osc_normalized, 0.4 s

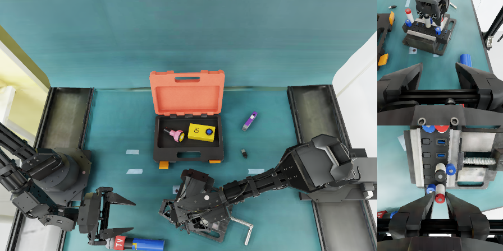R -150 9 96, 1 -3 -100, -32 -95 3, 16. L -149 177 128, 1 -85 -53, -100 0 -2, 60. Camera -202 -7 873, 42 1 -91, 0 -100 -2

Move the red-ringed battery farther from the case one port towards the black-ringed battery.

[-0.007, 0.024, 0.076, 0.045, 0.011, -0.001, 0.12, 0.000, 0.000, 0.000, 0.000, 0.000, 0.000, -0.61]
